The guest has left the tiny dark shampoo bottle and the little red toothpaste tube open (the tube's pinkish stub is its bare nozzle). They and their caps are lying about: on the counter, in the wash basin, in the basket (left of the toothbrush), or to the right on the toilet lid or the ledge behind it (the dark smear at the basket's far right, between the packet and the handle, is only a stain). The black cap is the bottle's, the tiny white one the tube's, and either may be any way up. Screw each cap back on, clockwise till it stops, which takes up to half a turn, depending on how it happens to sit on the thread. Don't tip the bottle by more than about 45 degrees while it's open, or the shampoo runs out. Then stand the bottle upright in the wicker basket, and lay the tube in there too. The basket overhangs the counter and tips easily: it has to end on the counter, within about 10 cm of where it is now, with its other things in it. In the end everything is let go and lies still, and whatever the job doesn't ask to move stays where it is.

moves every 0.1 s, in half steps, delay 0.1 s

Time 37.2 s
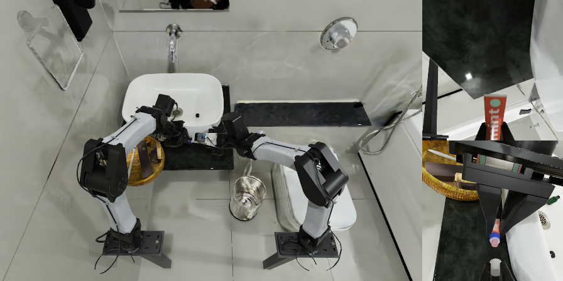C556 R486689377420550532499445583009 L476699381549586514520473594013

R502502499604436458500
R502504499606434457500
R502504499606434457500
R500504500578452468500
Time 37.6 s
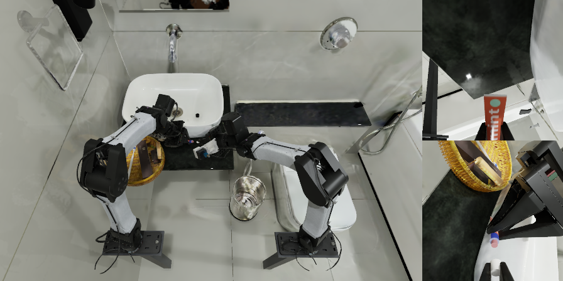C556 R485689376419550532462415537009 L476699381549586514520473594013

R496506502548470481500
R492508506526484489500
R488510508513490494500
R487508506507494496500
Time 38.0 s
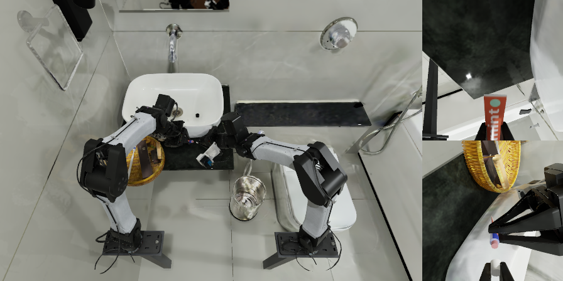C556 R484690377419550532455413521009 L476699381549586514520473594013

R488506504505496497500
R489504501
R492504502
R496504500
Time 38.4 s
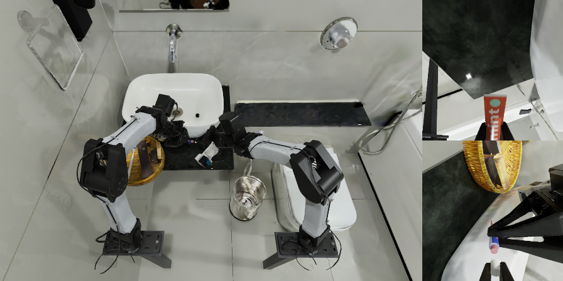C556 R483690378419550532454413519009 L476699381549586514520473594013

hold
R499504498
R499504498
R499504498
R499504498
